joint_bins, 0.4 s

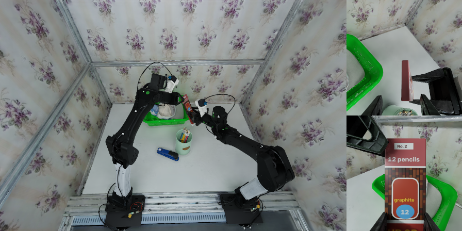R joints 23 91 59 23 -22 -2, 424 -55 272, 69 71 -15, 71 -70 -2, 41. L joints -24 117 131 -54 32 -10, 447 11 341, 40 -74 -54, -60 -66 46, 47. Camera -122 61 888, 64 -2 -77, -2 -100 1

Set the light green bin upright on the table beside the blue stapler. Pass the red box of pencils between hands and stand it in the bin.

128 128 127 129 128 128 100 126 136 134 132 126 124 137
